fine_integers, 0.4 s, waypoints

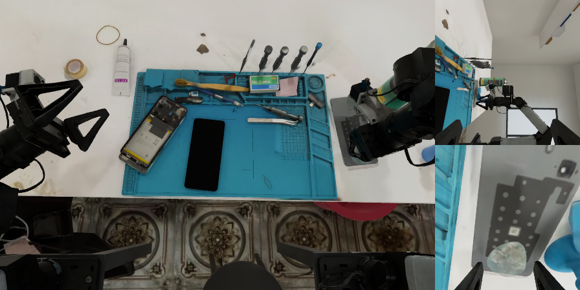R 253 -336 27, -1 0 -100, 31 -95 0, 54. L 283 187 194, 59 -81 0, 2 1 100, 94. Camera 93 -18 587, 29 0 -96, -1 -100 0
25326,-33551,2674,31011,4957,-148,5375,28253,18715,19393,15128,5026,4760,9354

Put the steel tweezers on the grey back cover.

26369,-31435,7297,30577,6934,125,5350,28253,18703,19402,15126,5024,4768,9422
